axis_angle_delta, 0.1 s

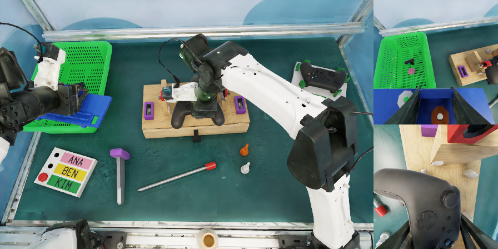R 383 5 114, 19 20 -96, 98 1 19, 71. L 343 317 246, 73 -14 -67, -19 -98 0, 52. Camera 2 6 708, 47 5 -88, 2 -100 -5

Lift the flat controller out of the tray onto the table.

right position: -3.6 0.6 3.7; rotation: 0.49 -0.64 -0.60 7.0; gripper: 6.2
left position: 0.0 0.0 0.0; rotation: -0.49 -0.79 -0.38 0.1; gripper: 4.6
